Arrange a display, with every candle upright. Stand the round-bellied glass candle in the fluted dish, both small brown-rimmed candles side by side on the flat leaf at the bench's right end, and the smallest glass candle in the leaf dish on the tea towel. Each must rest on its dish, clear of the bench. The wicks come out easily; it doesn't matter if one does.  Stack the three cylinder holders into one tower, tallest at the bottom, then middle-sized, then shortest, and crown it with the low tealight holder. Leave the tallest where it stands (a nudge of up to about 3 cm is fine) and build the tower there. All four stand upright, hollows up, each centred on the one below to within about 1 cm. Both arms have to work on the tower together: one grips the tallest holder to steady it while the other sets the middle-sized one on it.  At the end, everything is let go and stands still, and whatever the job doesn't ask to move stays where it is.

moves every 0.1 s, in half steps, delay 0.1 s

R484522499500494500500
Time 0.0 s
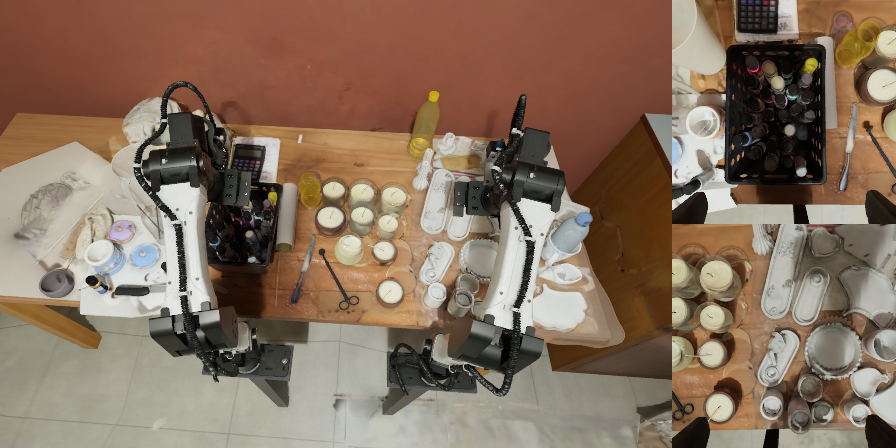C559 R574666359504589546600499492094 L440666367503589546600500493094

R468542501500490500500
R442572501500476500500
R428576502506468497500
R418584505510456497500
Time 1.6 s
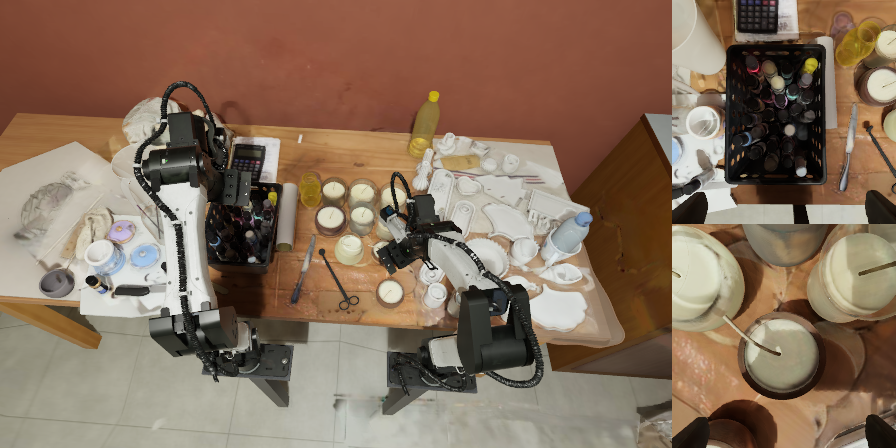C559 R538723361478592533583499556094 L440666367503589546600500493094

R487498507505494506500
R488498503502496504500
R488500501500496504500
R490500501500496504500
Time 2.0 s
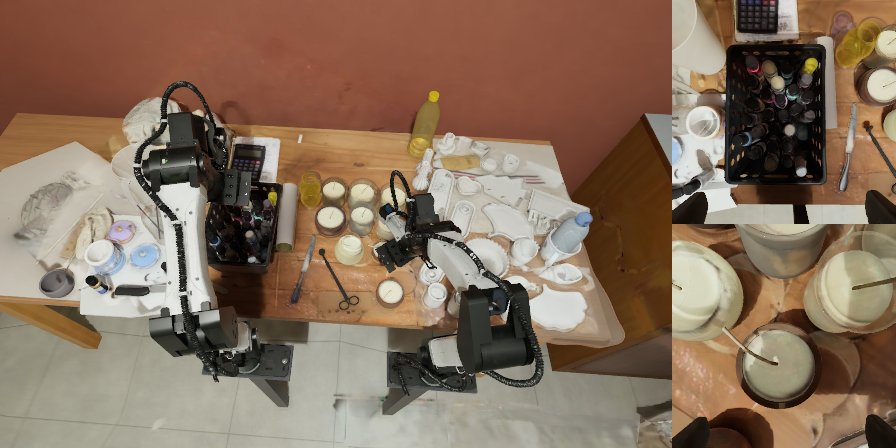C559 R538723362478591535583499556094 L440666367503589546600500493094

R490500501
R490500501
R490500501
R490500501
R490500501
R492500499
R494502499
R496502498
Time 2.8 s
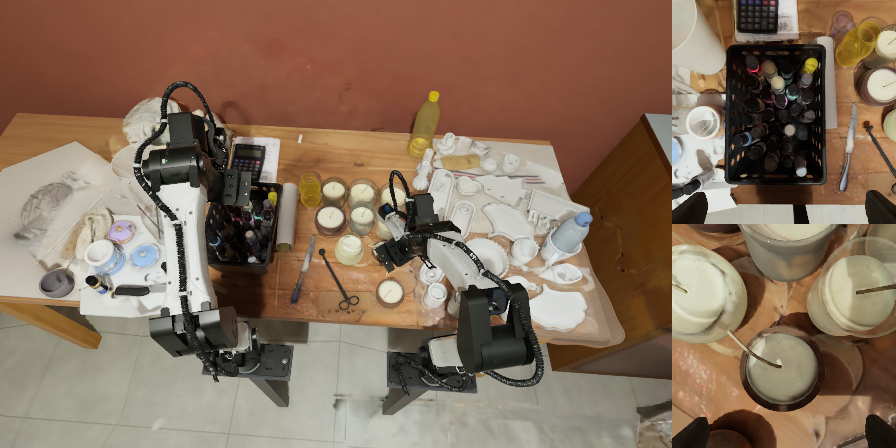C559 R537723362476591535582499557094 L440666367503589546600500493094

hold
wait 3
R494514503
R493526509
R489536513
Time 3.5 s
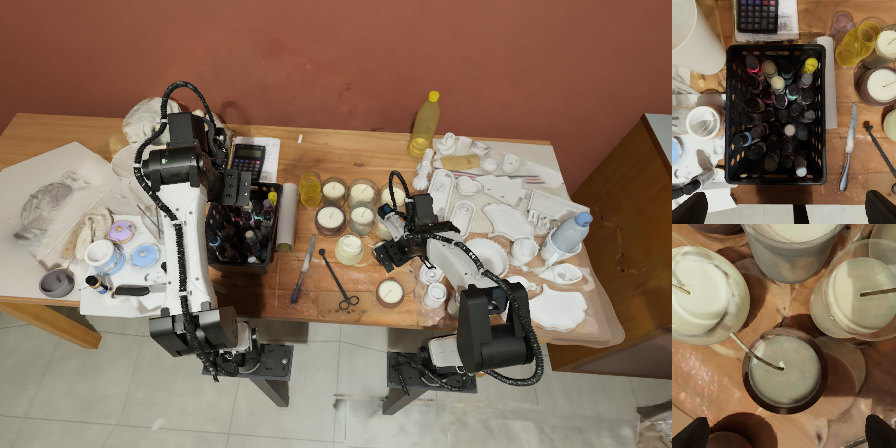C559 R536724362476591534582500558094 L440666367503589546600500493094

R489536517
R490534521
R490532525
R490532525506504499500
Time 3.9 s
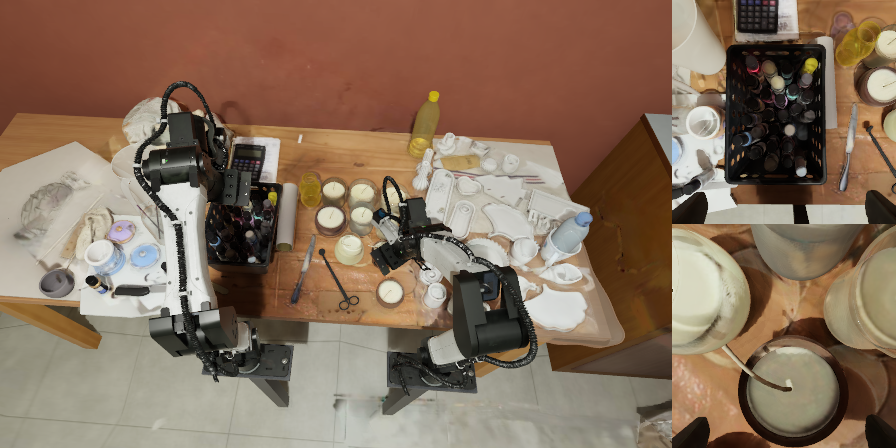C559 R534731364475591532580501560094 L440666367503589546600500493094

R492532525506504499500
R494528523504506500500
R498526524504506500500
R500514520504506500500
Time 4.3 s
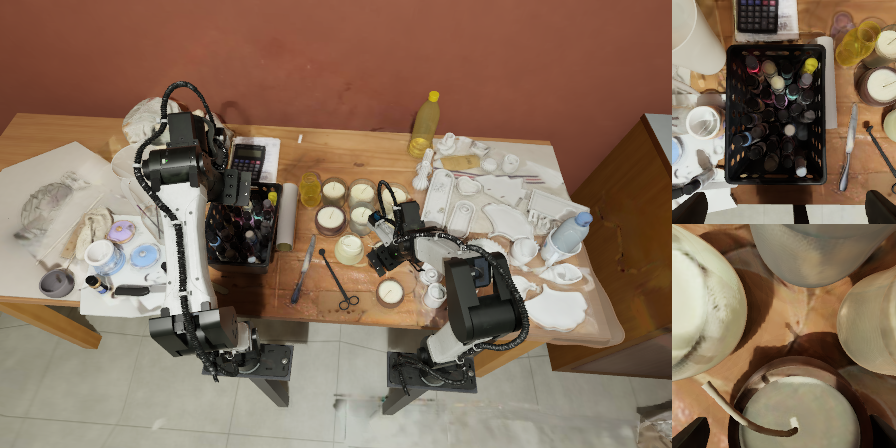C559 R532737366475591532580501561094 L440666367503589546600500493094

R503506514504506500500
R505500510504506500500
R505500506502506500500
R506500503500506498500
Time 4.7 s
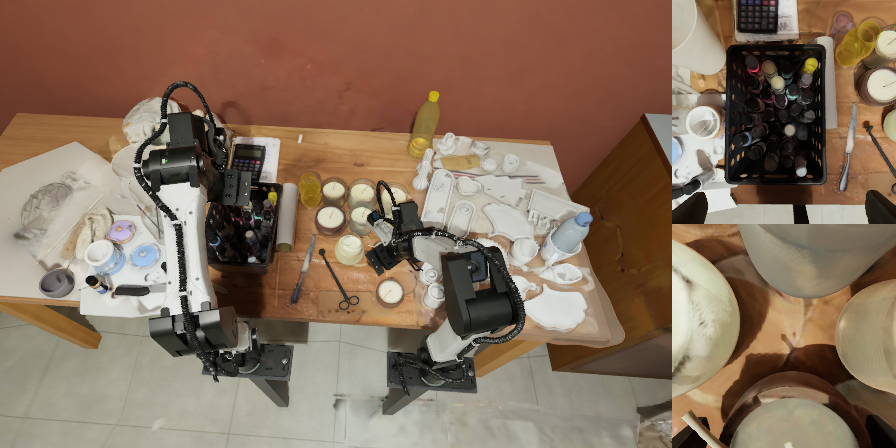C559 R532738367474590534580500561094 L440666367503589546600500493094

R506500503500506498500
R506500503500506498500
R506500501500506498500
R506500503500506498500
R506500501500506498500
R506500503500506498500
R506500501500506498500
R506500501500506498500
R506500501500506498500
R506500503500506498500
R506500503500506498495
R506500503500506498495
R506500503500506498490
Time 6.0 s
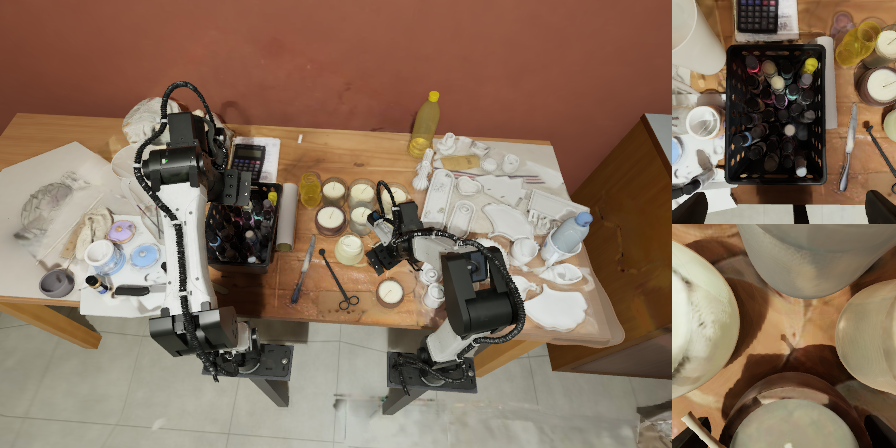C559 R532738367474590534580500560090 L440666367503589546600500493094

R506500503500506498490
R506500503500506498490
R506500503500506498490
R506500501500504498490
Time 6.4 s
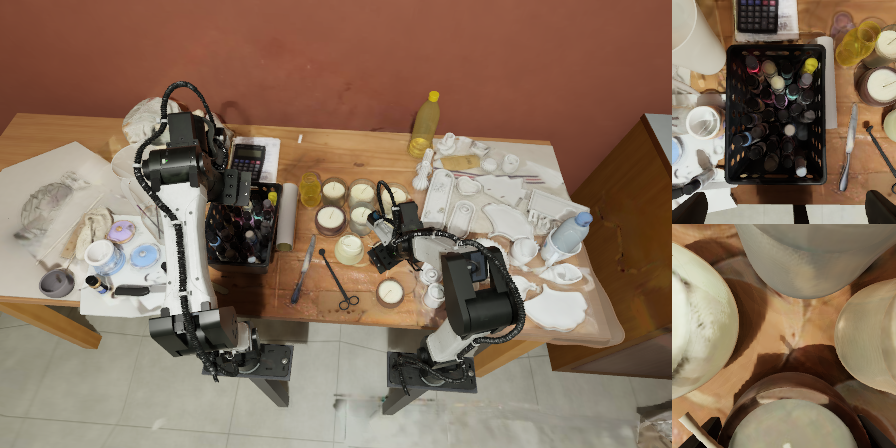C559 R532738367474590534580500560075 L440666367503589546600500493094

R506500501500504498490
R506500501500504498490
R506500501500504498495
R506500501500504498495
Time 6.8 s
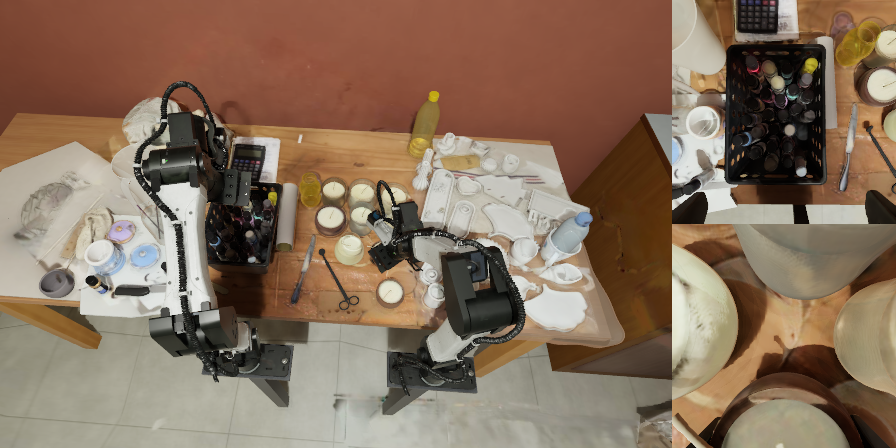C559 R532738367474590534580500560072 L440666367503589546600500493094

R506480501500504498495
R506460501500504498505
R506442501
R508422503
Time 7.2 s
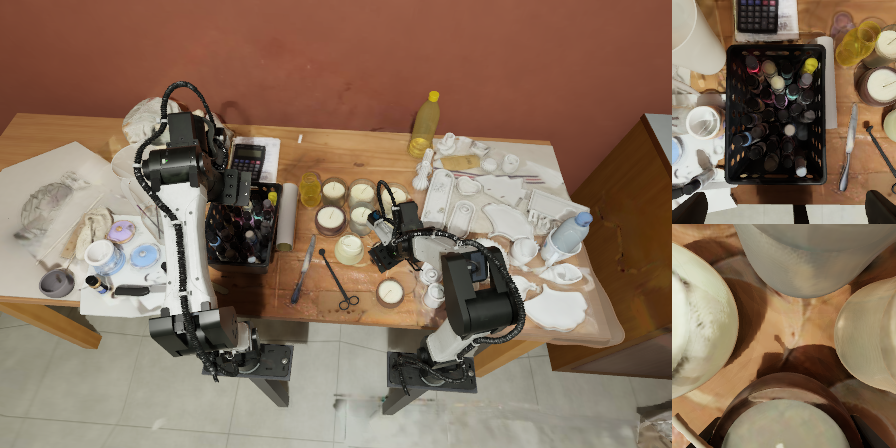C559 R532737366475591532580501559072 L440666367503589546600500493094

R524414504506508499500
R544414502508512499500
R573424490506516499500
R597432481504520500500
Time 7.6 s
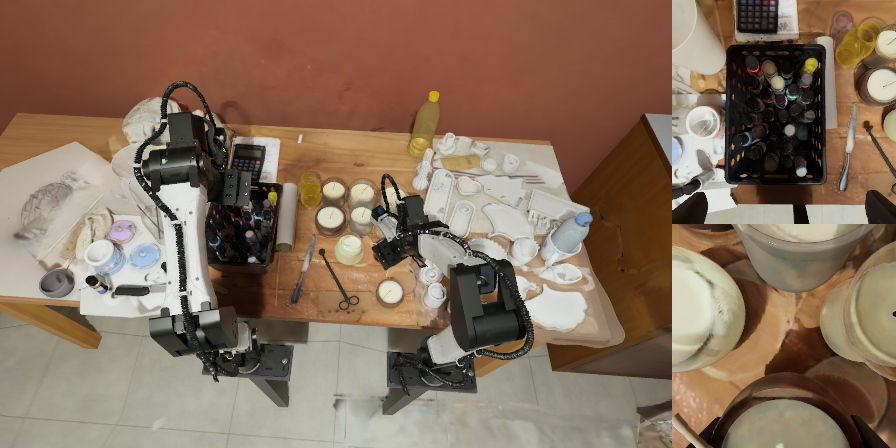C559 R537729365477591533584501555072 L440666367503589546600500493094

R606436475506520499500
R606440469506518499500
R599448465506516501500
R597456463504516502500
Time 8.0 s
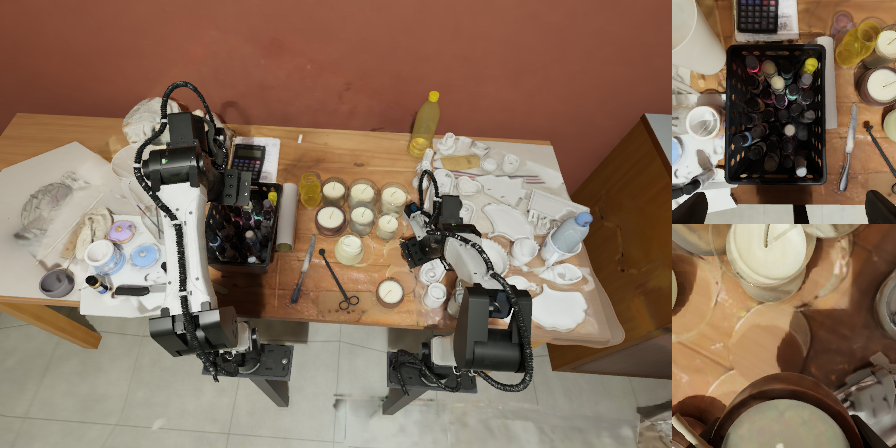C559 R556723361484591538592499540072 L440666367503589546600500493094

R595460464504516502500
R593462464504516502500
R596458468506518501500
R600454471510520501500
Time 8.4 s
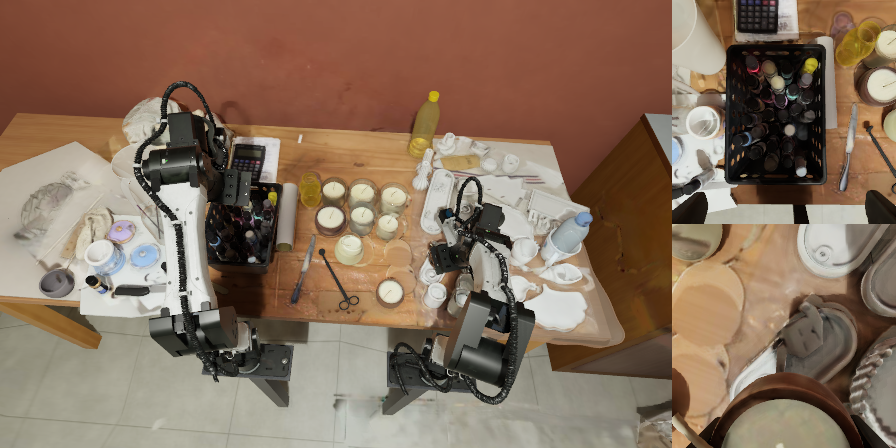C559 R574722354490592537597501524072 L440666367503589546600500493094

R606450475512522499500
R610452474512524499500
R618458472508526499500
R626466469506528501500
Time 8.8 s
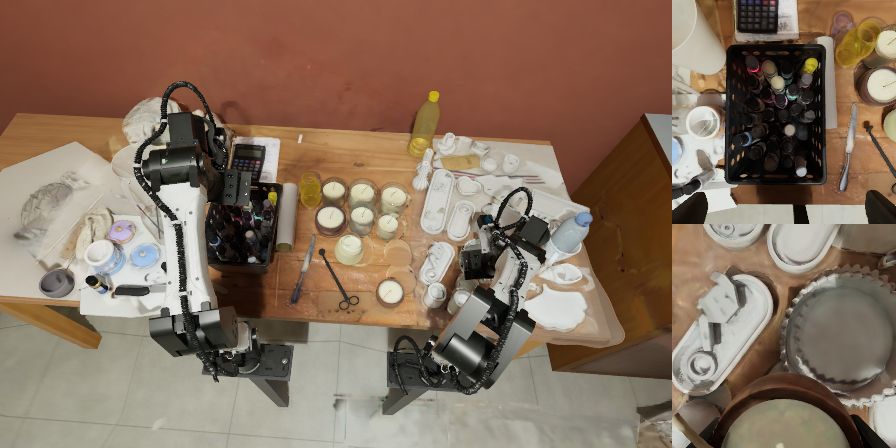C559 R593718348499591541600499504072 L440666367503589546600500493094

R628470469506528501500
R624472471508528499500
R618472474508526499500
R616474476508524499500
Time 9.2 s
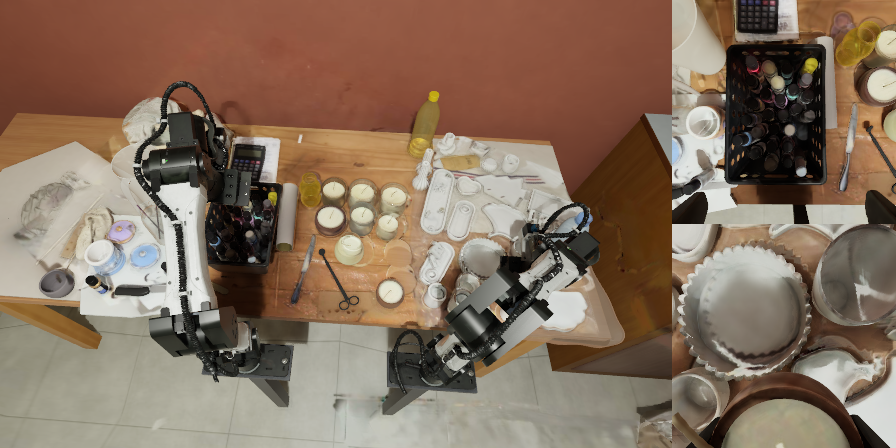C559 R614718342506592539599500483072 L440666367503589546600500493094

R624476473508524497500
R632478470508524497500
R634484470508522497500
R632490470508520495500
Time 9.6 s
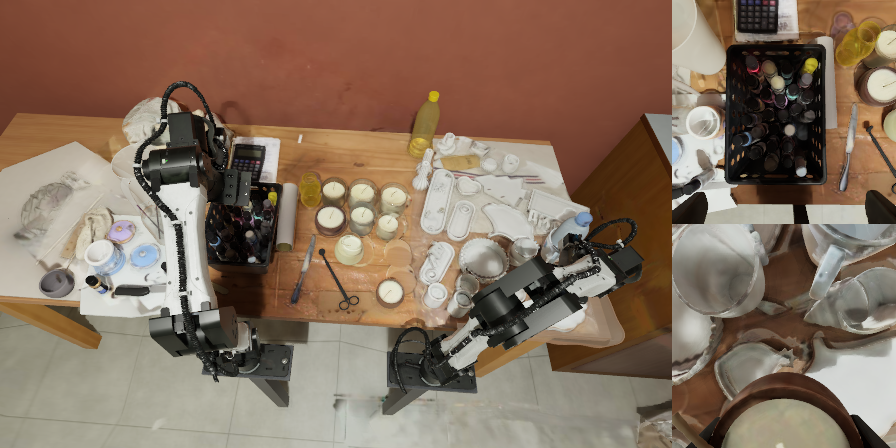C559 R635718336513592537594501466072 L440666367503589546600500493094

R608502476508514495500
R591508482508510495500
R560516495508504495500
R541520504509500493500
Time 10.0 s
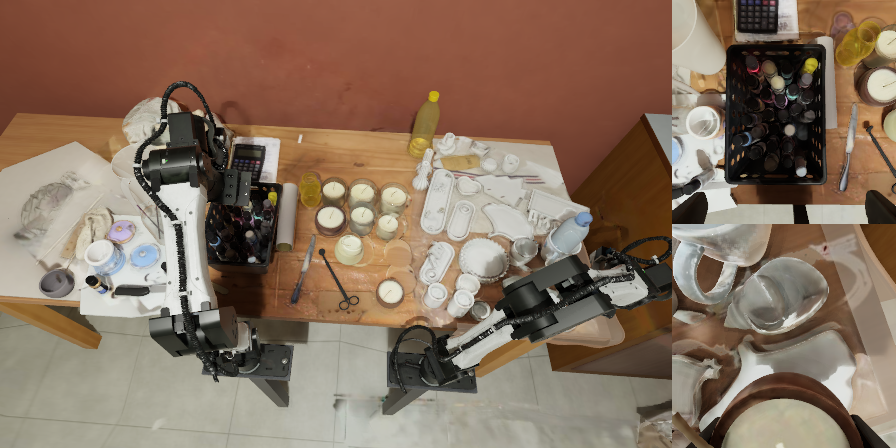C559 R649724331514592536591502458072 L440666367503589546600500493094

R525504508509498491500
R517494509509496491500
R511492507508496495500
R507492505508496497500
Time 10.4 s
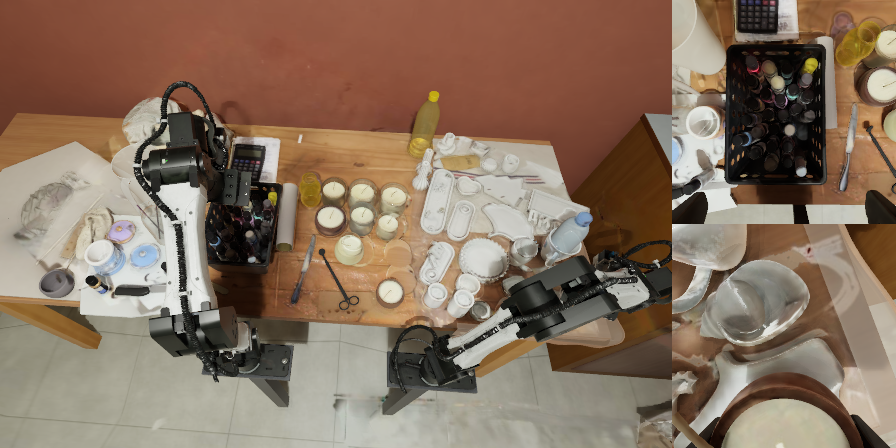C559 R651726331517592536591500458072 L440666367503589546600500493094

R507492505508496497500
R504492504506496497500
R504492504506496497500
R504492504506496499500
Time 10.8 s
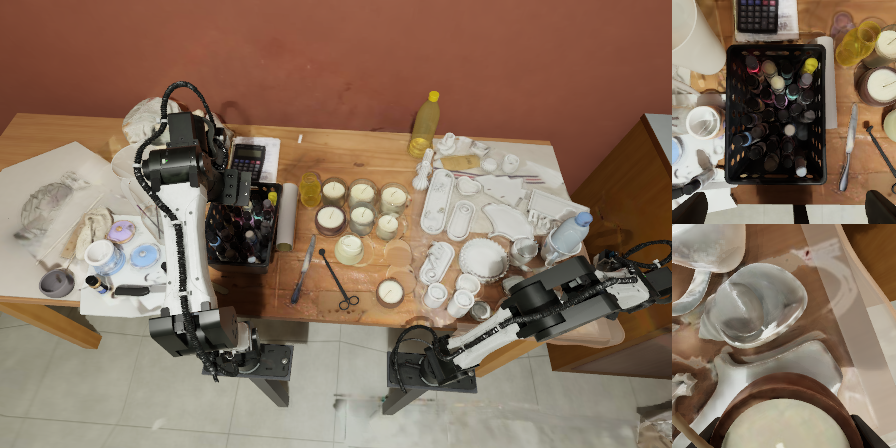C559 R651726332517591537591500458072 L440666367503589546600500493094

R504492504506496499500
R504492504506496499500
R504492504506496499500
R504492504506496499500
R504492504506498497500
R504492502
R504492502
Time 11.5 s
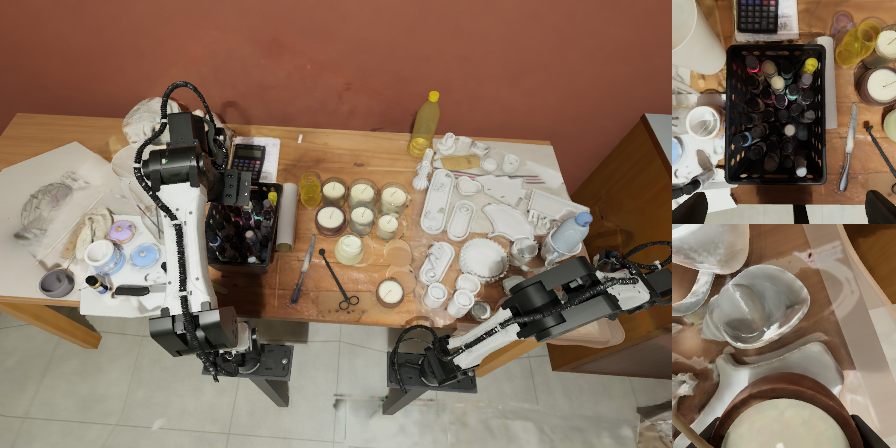C559 R651726332516591539591501459072 L440666367503589546600500493094

R504494502
R504494502
R510502499
R516510497504500496500
R516522497504498496500
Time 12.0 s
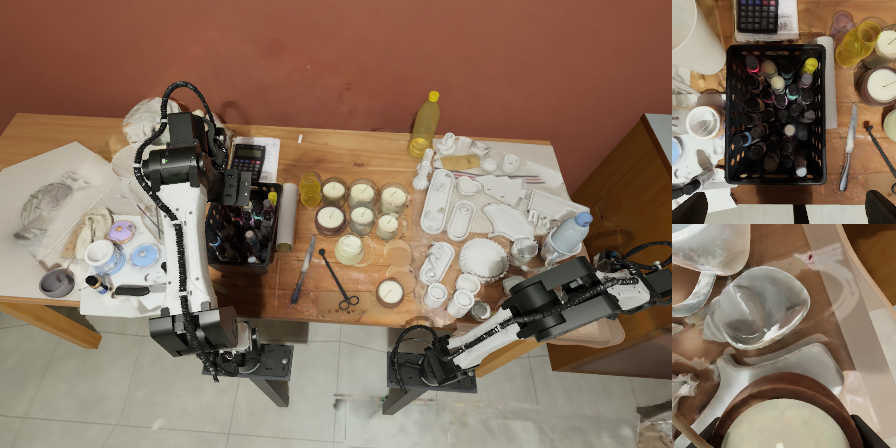C559 R652726332517590539591501459072 L440666367503589546600500493094

R512532497
R506526499
R502524502
R504520502
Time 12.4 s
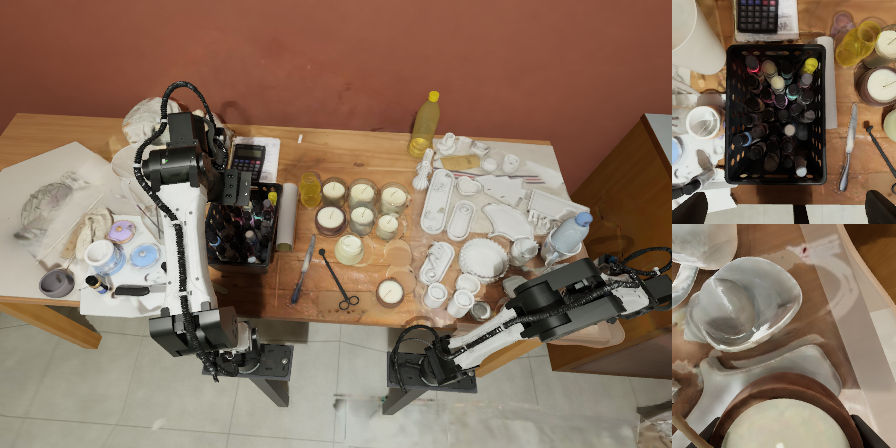C559 R653730331517590540591501459072 L440666367503589546600500493094

R502522502
R500520500
R500520500
R500518500
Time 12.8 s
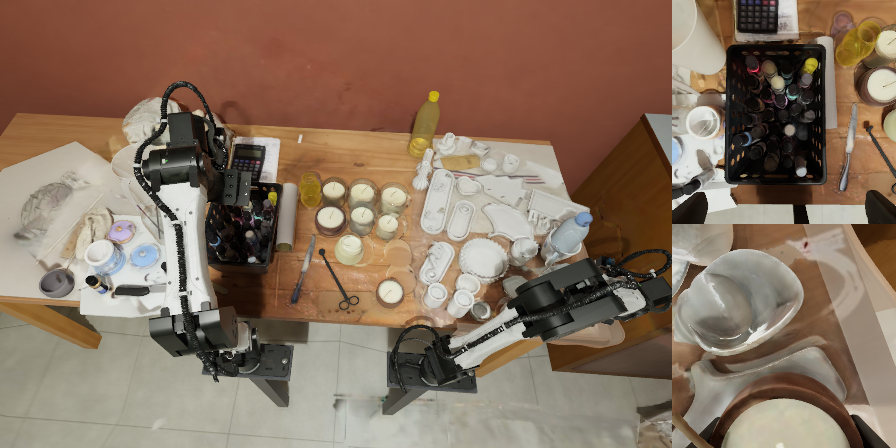C559 R653732331517590540591500460072 L440666367503589546600500493094

R500520500
R500518500
R500514500
R498514498
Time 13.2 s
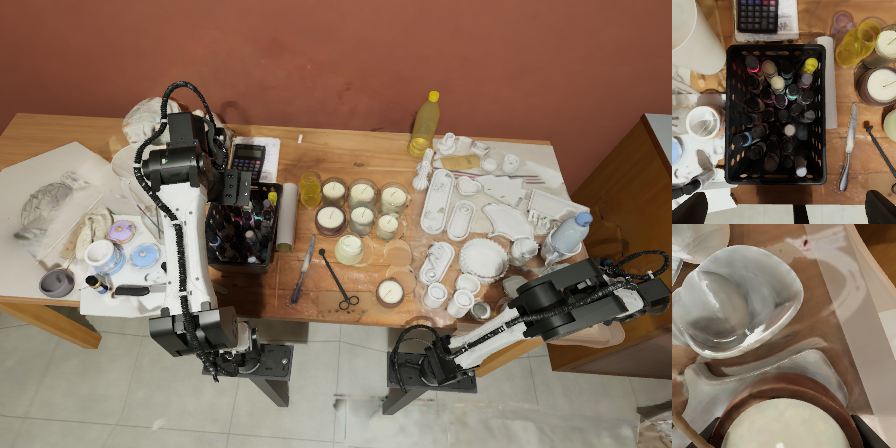C559 R653734332518590541592500460072 L440666367503589546600500493094

R496516498
R494516499
R494516497
R494516497
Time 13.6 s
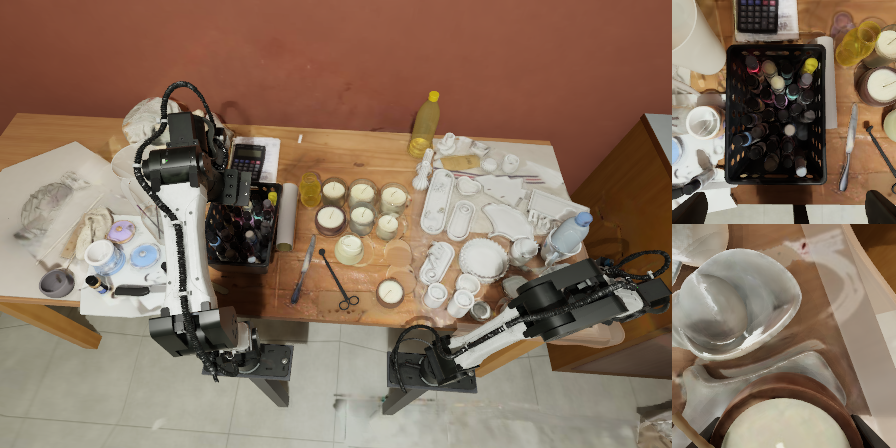C559 R654734332519589541592499460072 L440666367503589546600500493094

R494516497
R494516497
R494516497
R494514497
R494514497
R492514495
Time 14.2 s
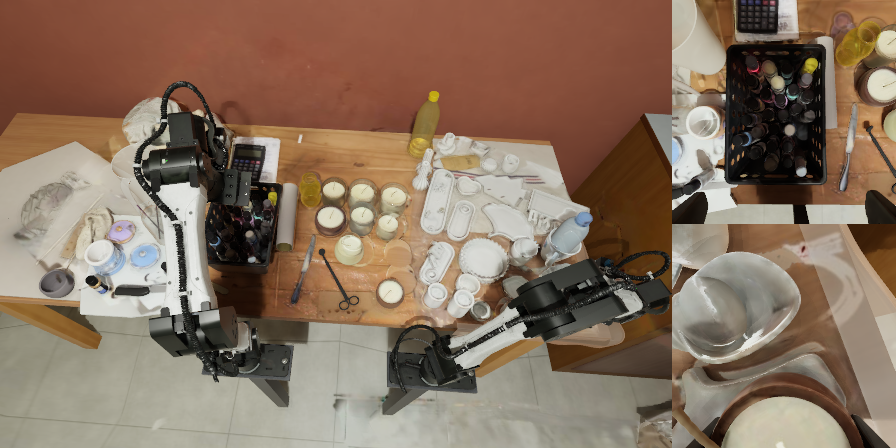C559 R654734332519589542592499460072 L440666367503589546600500493094

R492514495
R492514495494502505500
R492514495494502505500
R492514495494502505500
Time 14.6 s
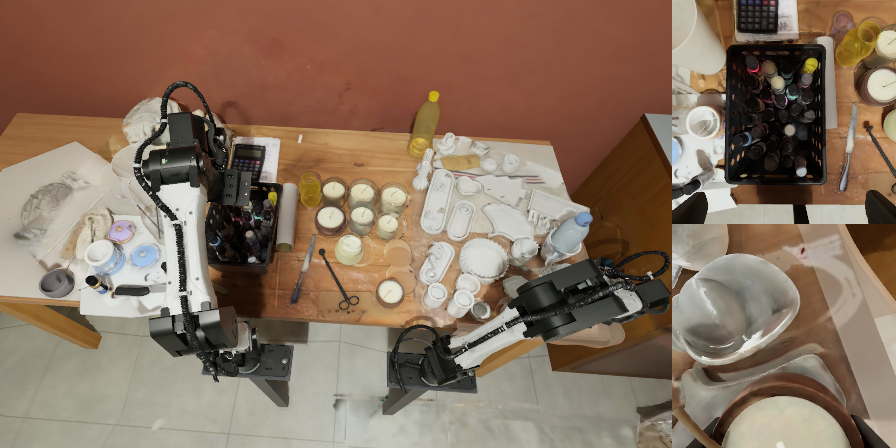C559 R654734332520588543592499460072 L440666367503589546600500493094

R492516495494502505500
R492518495494502505500
R492520495494502505500
R492522495494502505500
R489522493494502505500
R489522493494502505500
R489522493495502507522
R487522491493502507522
